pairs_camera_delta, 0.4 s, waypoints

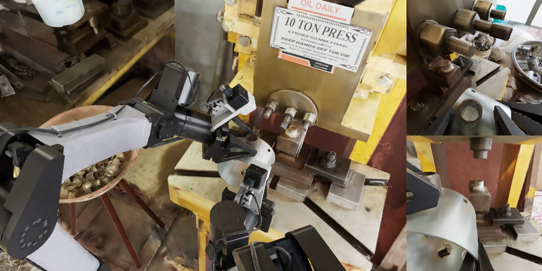R 124 94 726, 50 -60 62, 87 37 -34, 4. L 91 13 710, 92 26 29, 1 73 -69, 50. Camera 757, 0 -66 -76

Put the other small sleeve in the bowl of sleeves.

R: position x=+0 y=+0 z=+0 rotation rx=+0.1 ry=+0.0 rz=+0.0 grip=-4 | L: position x=+2 y=-5 z=+0 rotation rx=+1.2 ry=-0.2 rz=-0.8 grip=-1
